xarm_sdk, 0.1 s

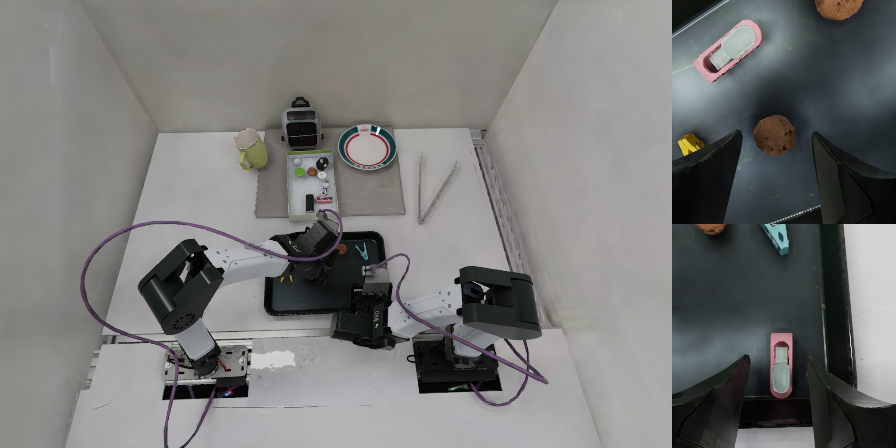R 159 -100 35, 86 -1 -51, -1 -100 0, 46. L 236 43 34, 43 -22 -88, -46 -89 -1, 55. Camera -160 4 969, 50 -2 -87, -3 -100 1
right.set_servo_cartesian([159.0, -99.9, 35.1, -179.9, -59.5, -0.9])
right.set_gripper_position(452)
left.set_servo_cartesian([236.2, 43.2, 33.6, -179.4, -28.6, -27.9])
left.set_gripper_position(539)

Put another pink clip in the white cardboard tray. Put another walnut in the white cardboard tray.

right.set_servo_cartesian([159.3, -102.2, 33.1, -181.0, -58.9, -0.4])
right.set_gripper_position(455)
left.set_servo_cartesian([237.1, 44.1, 31.3, -179.5, -28.2, -28.2])
left.set_gripper_position(544)
